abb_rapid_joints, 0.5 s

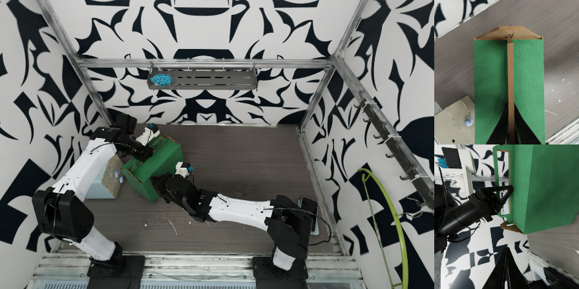R joints 66 97 67 14 12 94, 242 161 258, 56 78 -28, -17 -21 -96, 0. L joints -9 95 90 -60 11 23, 383 216 214, 37 -25 -90, -55 -84 1, 6. Camera -114 -63 914, 62 0 -78, 1 -100 1
T_ROB_R: MoveAbsJ [66.3,96.9,66.6,14.2,11.8,93.9], vmax, fine, tool0;
T_ROB_R: g_MoveTo 0.0;
T_ROB_L: MoveAbsJ [-9.0,94.6,89.6,-60.3,11.3,22.7], vmax, fine, tool0;
T_ROB_L: g_MoveTo 5.6;

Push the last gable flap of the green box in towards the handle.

T_ROB_R: MoveAbsJ [77.5,108.2,82.9,-0.3,33.5,103.6], vmax, fine, tool0;
T_ROB_L: g_MoveTo 0.0;
